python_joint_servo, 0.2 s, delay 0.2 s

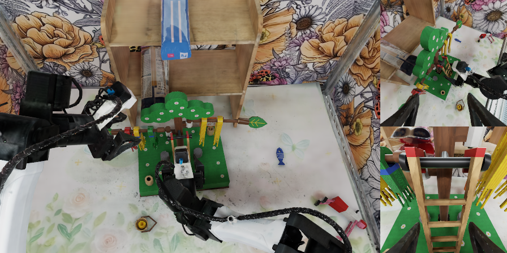R joints 59 106 61 18 51 20, 355 24 156, 96 7 -28, 8 -100 3, 70. L joints -11 94 124 -83 35 36, 321 140 389, 38 -67 -64, -87 -50 0, 68. Camera -8 14 926, 53 -2 -85, -2 -100 1
right.servo_j([1.025, 1.853, 1.058, 0.317, 0.883, 0.352])
right.gripper.move(0.070)
left.servo_j([-0.196, 1.637, 2.170, -1.441, 0.618, 0.635])
left.gripper.move(0.068)

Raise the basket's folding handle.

right.servo_j([1.097, 1.772, 1.009, 0.164, 0.940, 0.442])
left.servo_j([-0.214, 1.634, 2.149, -1.463, 0.559, 0.671])
left.gripper.move(0.069)
